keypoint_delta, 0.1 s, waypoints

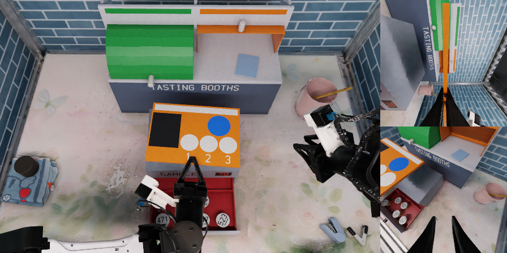R 249 606 263, -43 64 63, 82 0 57, 30. L 0 617 223, 6 0 100, 2 -100 0, 5. Camera 867, -1 89 45, 100 1 0

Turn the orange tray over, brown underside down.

R500500499496501498503501503 L499496500499504500501494500
